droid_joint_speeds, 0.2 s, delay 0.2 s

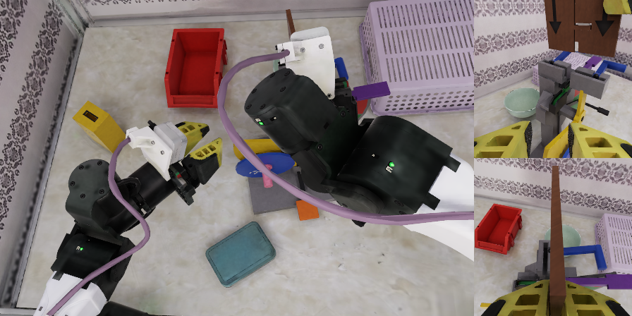R joints 58 99 110 -53 41 27, 322 10 355, 85 13 -51, 19 -98 5, 5. L joints -15 47 30 12 30 1, 282 147 280, 72 -69 -9, -69 -72 2, 26. Camera -2 15 853, 40 14 -91, 6 -99 -13

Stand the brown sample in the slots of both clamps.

[0.01, 0.02, 0.02, -0.02, 0.02, 0.00, 1.00, 0.00, 0.00, 0.00, 0.00, 0.00, 0.00, 0.72]
